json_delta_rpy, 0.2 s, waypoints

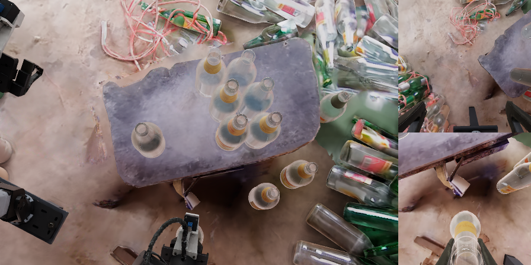R 118 -86 53, 53 15 -83, 27 -96 0, 28. L 278 350 313, 45 -1 -89, -2 -100 0, 93. Camera 168 -89 1078, 18 9 -98, 45 -90 0

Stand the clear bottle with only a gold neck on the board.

{"right": {"position": {"x": -2.4, "y": 0.4, "z": 6.9}, "rotation": {"roll": -0.3, "pitch": -0.1, "yaw": 0.6}, "grip": 0.00}, "left": {"position": {"x": -0.1, "y": 0.0, "z": 0.1}}}
